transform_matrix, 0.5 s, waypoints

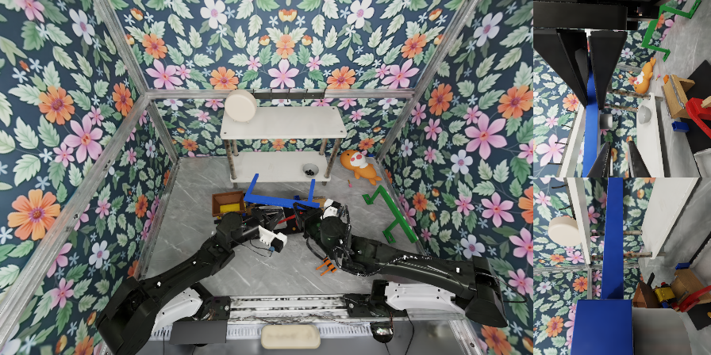R 249 -24 288, 86 47 -20, -17 -11 -98, 11. L 241 32 259, 50 -86 -6, -22 -5 -98, 17. Camera -125 84 908, 63 -1 -78, -2 -100 0
right matrix: 0.483 -0.167 0.860 0.249 -0.876 -0.113 0.470 -0.024 0.019 -0.979 -0.201 0.288; gripper: 0.011
left matrix: -0.839 -0.215 0.499 0.241 -0.500 -0.053 -0.864 0.032 0.212 -0.975 -0.063 0.259; gripper: 0.017

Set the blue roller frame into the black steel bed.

right matrix: 0.482 -0.167 0.860 0.249 -0.876 -0.113 0.468 -0.024 0.019 -0.979 -0.201 0.288; gripper: 0.000
left matrix: -0.846 -0.171 0.506 0.249 -0.496 -0.098 -0.863 0.020 0.197 -0.980 -0.002 0.282; gripper: 0.018
